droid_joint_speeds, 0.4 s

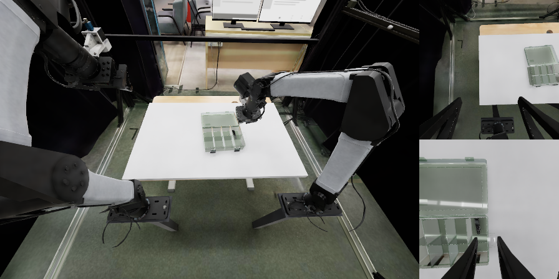R joints 34 108 82 -49 9 29, 354 -105 96, 29 2 -96, 5 -100 0, 34. L joints 13 76 98 -83 7 12, 276 353 326, 50 0 -87, -2 -100 -1, 95. Camera -109 81 571, 60 -4 -80, -3 -100 2

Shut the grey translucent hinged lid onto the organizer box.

[-0.23, 0.11, 0.15, -0.31, -0.53, 0.92, 0.56, -0.12, 0.19, -0.23, 0.23, 0.43, -0.25, 0.10]
